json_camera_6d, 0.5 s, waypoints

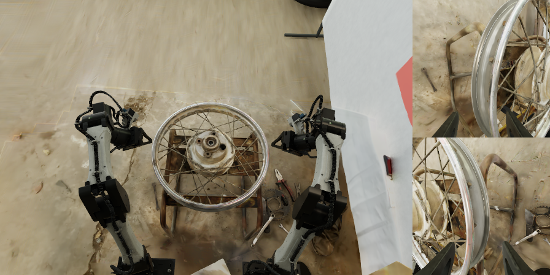R 278 33 953, -55 16 82, 82 29 49, 54. L -238 18 964, 56 19 80, 82 -23 -52, 53. Camera 1316, 0 -49 -87
{"right": {"position": [0.278, 0.033, 0.953], "rotation": [0.161, -0.943, 0.291, 0.819, 0.293, 0.493], "gripper": 0.054}, "left": {"position": [-0.238, 0.018, 0.964], "rotation": [-0.083, -0.955, 0.285, 0.822, -0.228, -0.522], "gripper": 0.053}}

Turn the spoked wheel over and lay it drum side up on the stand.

{"right": {"position": [0.264, 0.024, 0.962], "rotation": [0.146, -0.945, 0.293, 0.771, 0.295, 0.564], "gripper": 0.053}, "left": {"position": [-0.229, 0.011, 0.970], "rotation": [-0.082, -0.954, 0.288, 0.778, -0.242, -0.580], "gripper": 0.052}}
